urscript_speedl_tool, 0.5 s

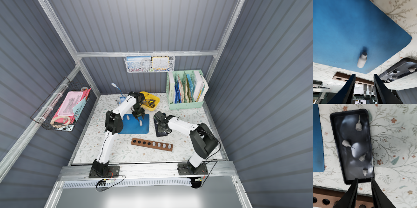R 53 830 413, 0 96 30, 100 -1 4, 27. L -146 827 506, 13 96 -25, 87 0 49, 41. Camera 892, -1 77 63, 100 1 0

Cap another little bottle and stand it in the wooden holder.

speedl(in_tool([0.000, -0.003, 0.032, 0.02, 0.02, 0.04]), a=5) # right
rq_move(179) # right
speedl(in_tool([0.007, -0.001, 0.010, -0.05, 0.03, -0.08]), a=5) # left
rq_move(142) # left
